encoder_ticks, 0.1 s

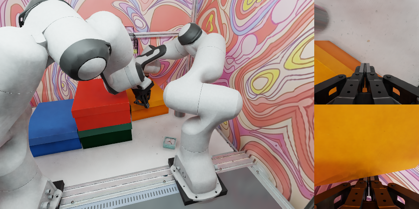R joints -34 60 50 -93 -31 160 138, 769 -145 119, 38 46 -81, -31 88 35, 1. L joints 74 -40 -123 -119 -73 141 98, 392 -191 119, 9 -32 -94, -57 76 -31, 1. Camera -460 -37 644, 83 -21 -52, -25 -97 0
1657,2735,2621,987,1692,3863,3612,1,2892,1590,649,696,1218,3651,3166,1

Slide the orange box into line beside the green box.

1663,2728,2607,978,1686,3877,3624,0,2916,1561,638,720,1209,3659,3172,0
